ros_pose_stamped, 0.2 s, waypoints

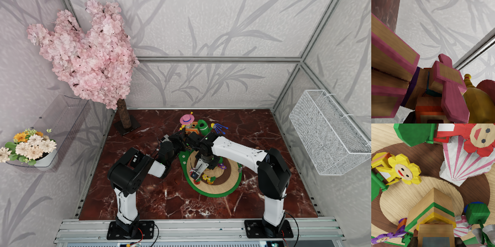R 279 -52 84, 18 -13 -97, 63 77 2, 31. L 424 64 152, 88 -47 1, 21 40 89, 31. Camera -128 68 882, 64 -1 -77, -1 -100 0
right_pose: {position: {x: 0.2788, y: -0.0517, z: 0.0839}, orientation: {x: 0.335, y: 0.935, z: -0.031, w: 0.110}}
right_gripper: {position: 0.0310}
left_pose: {position: {x: 0.4240, y: 0.0641, z: 0.1520}, orientation: {x: 0.502, y: 0.495, z: 0.215, w: 0.676}}
left_gripper: {position: 0.0307}

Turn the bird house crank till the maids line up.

right_pose: {position: {x: 0.2433, y: -0.0914, z: 0.0731}, orientation: {x: 0.341, y: 0.932, z: -0.087, w: 0.084}}
right_gripper: {position: 0.0000}
left_pose: {position: {x: 0.4239, y: 0.0642, z: 0.1520}, orientation: {x: 0.502, y: 0.494, z: 0.215, w: 0.676}}
left_gripper: {position: 0.0004}
